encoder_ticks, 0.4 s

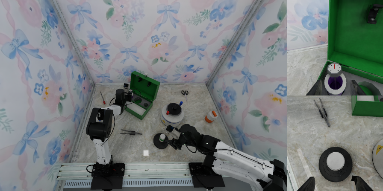R joints 51 52 31 -24 -6 -6, 161 -76 137, 36 61 -71, 86 -50 0, 61. L joints -9 113 62 28 5 3, 540 204 134, 90 -24 -37, -26 -97 0, 44. Camera -94 95 902, 61 -2 -79, -1 -100 1
2629,2642,2405,1771,1981,1979,61,1944,3329,2757,2371,2108,2081,44

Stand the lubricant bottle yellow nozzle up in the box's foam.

2638,2734,2371,1935,1988,1984,60,1944,3329,2757,2371,2108,2081,43
